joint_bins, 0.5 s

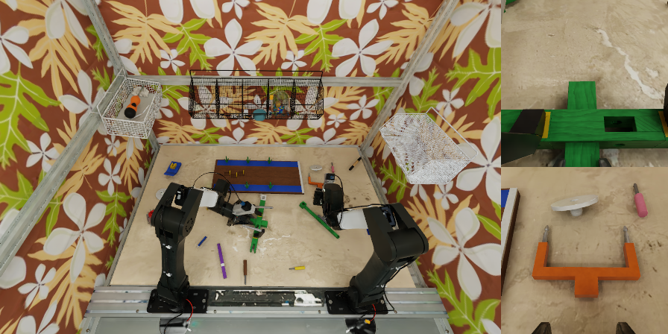R joints 10 100 35 34 15 9, 429 -268 49, 85 -11 -51, -12 -99 2, 42. L joints -18 117 60 -21 61 78, 292 57 20, -18 -86 -48, -98 21 -1, 22. Camera -109 64 874, 63 0 -78, 0 -100 1

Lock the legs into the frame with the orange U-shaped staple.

126 139 133 133 126 127 115 128 128 128 127 128 128 0
